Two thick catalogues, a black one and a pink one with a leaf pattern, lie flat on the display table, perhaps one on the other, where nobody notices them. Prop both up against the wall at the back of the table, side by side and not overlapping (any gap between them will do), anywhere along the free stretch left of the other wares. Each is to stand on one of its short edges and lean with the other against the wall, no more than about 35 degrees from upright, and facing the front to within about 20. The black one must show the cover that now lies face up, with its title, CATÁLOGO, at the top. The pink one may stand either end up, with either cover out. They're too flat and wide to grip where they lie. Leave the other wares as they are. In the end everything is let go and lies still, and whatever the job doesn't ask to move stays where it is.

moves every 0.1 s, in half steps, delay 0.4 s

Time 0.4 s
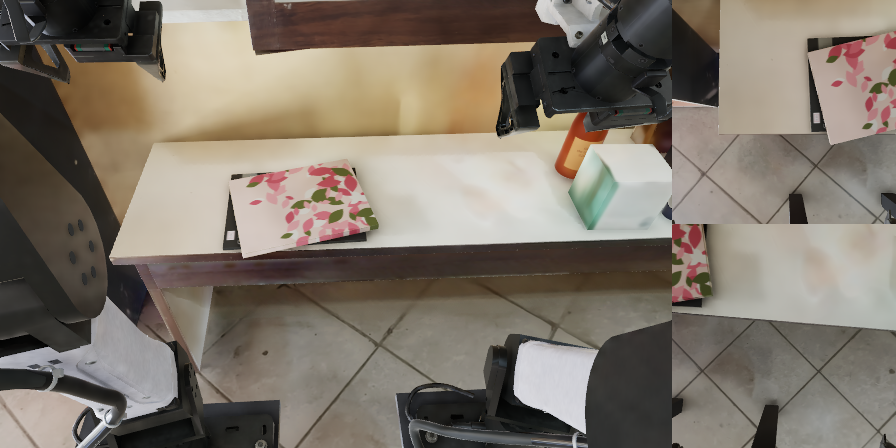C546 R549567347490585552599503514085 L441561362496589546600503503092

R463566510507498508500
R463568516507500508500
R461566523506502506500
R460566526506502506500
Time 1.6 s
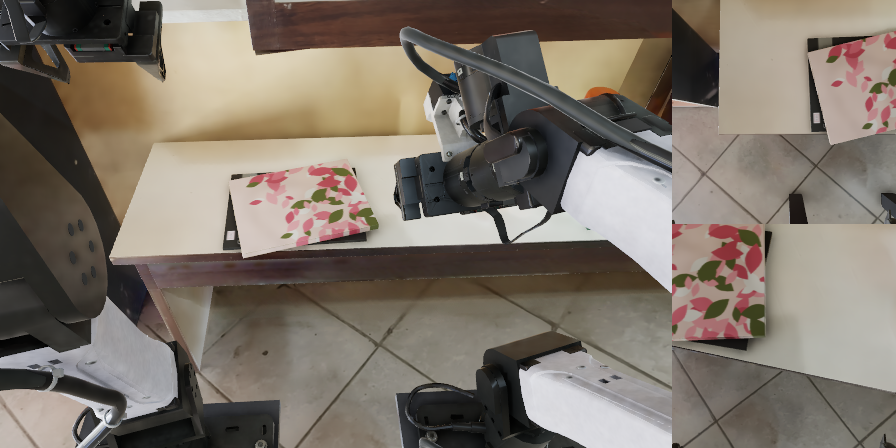C546 R526599358477573564596506527085 L441561362496589546600503503092

R440526543510508499500
R466520526506508498500
R467516528506508498500
R454506538511506501500
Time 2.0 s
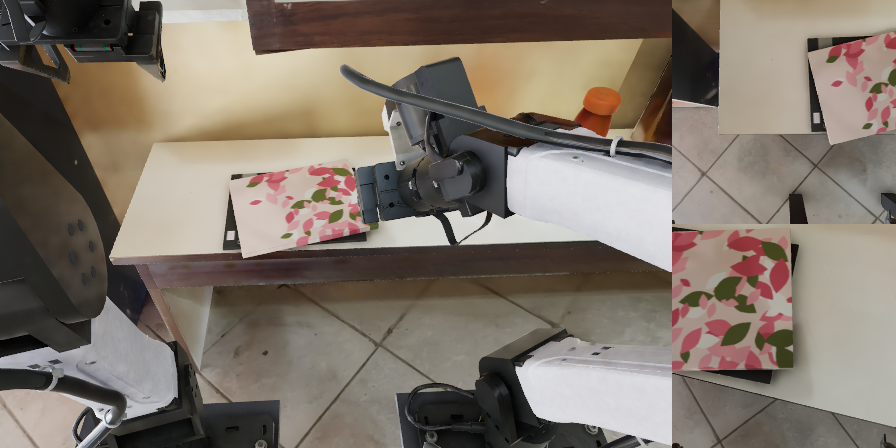C546 R516605365476571566596506529085 L441561362496589546600503503092

R435508546511504501500
R455496536509504501500
R450478548514504504500
R441470559519504506500
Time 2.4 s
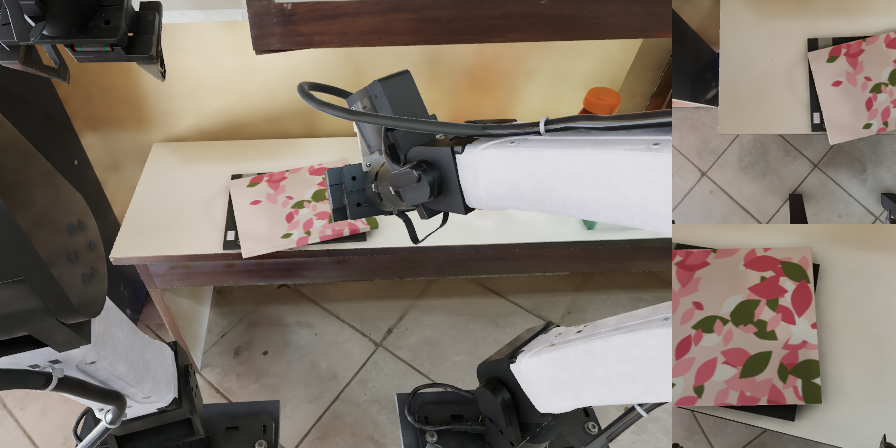C546 R506610371477569569596503529085 L441561362496589546600503503092

R433472564517502507500
R448478548512502505500
R455476544512502505500
R459474543513502506500
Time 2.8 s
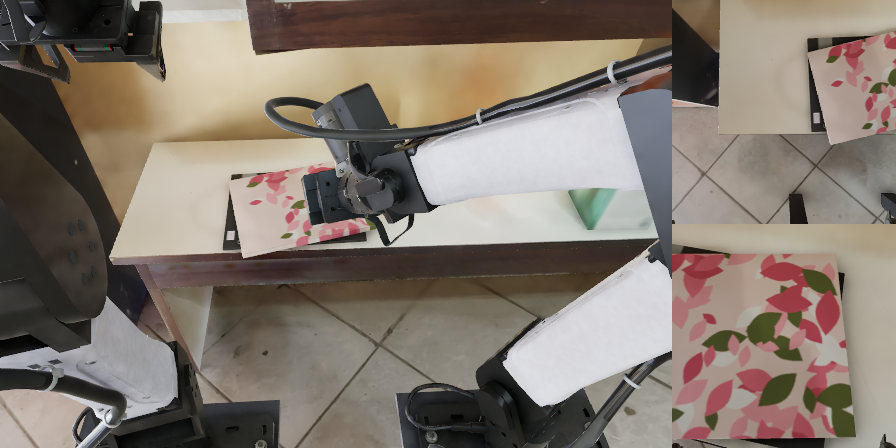C546 R499613376477567571596501529085 L441561362496589546600503503092

R461474540513502506500
R465476535512502505500
R468476531509502503500
R469476529509502503500
